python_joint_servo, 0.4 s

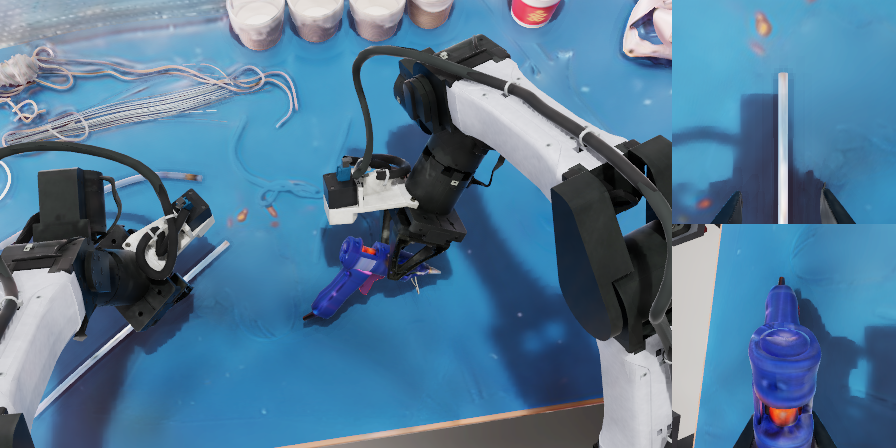R joints 18 122 92 -81 -36 -77, 279 -62 74, -46 48 -75, 87 10 -48, 25. L joints -3 91 50 -34 19 49, 310 190 42, 24 -34 -91, -82 -58 0, 43. Camera 11 24 904, 36 -3 -93, -15 -99 -2
right.servo_j([0.319, 2.137, 1.612, -1.420, -0.636, -1.342])
right.gripper.move(0.025)
left.servo_j([-0.051, 1.594, 0.881, -0.592, 0.336, 0.861])
left.gripper.move(0.043)

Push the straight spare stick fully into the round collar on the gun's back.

right.gripper.move(0.000)
left.servo_j([-0.070, 1.661, 0.862, -0.520, 0.322, 0.845])
left.gripper.move(0.044)
